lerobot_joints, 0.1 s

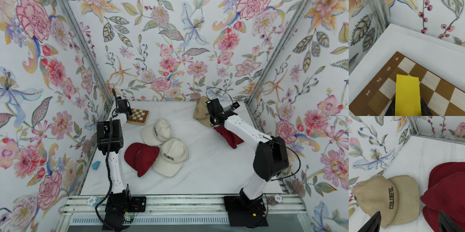R joints 23 100 82 -34 46 72, 444 -240 208, 67 -48 -56, -73 -55 -40, 70. L joints 8 131 92 0 -13 -10, 591 428 68, 72 33 -60, 41 -91 -1, 23. Camera -131 59 877, 64 -1 -77, -1 -100 0
{"right_j1.pos": 23.4, "right_j2.pos": 100.4, "right_j3.pos": 81.7, "right_j4.pos": -33.7, "right_j5.pos": 45.5, "right_j6.pos": 71.6, "right_grip.pos": 74, "left_j1.pos": 8.0, "left_j2.pos": 131.3, "left_j3.pos": 92.3, "left_j4.pos": 0.3, "left_j5.pos": -13.0, "left_j6.pos": -10.0, "left_grip.pos": 25}

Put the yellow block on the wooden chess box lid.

{"right_j1.pos": 23.4, "right_j2.pos": 100.4, "right_j3.pos": 81.7, "right_j4.pos": -33.7, "right_j5.pos": 45.5, "right_j6.pos": 71.6, "right_grip.pos": 75, "left_j1.pos": 7.7, "left_j2.pos": 134.4, "left_j3.pos": 94.2, "left_j4.pos": 1.1, "left_j5.pos": -13.7, "left_j6.pos": -10.4, "left_grip.pos": 0}
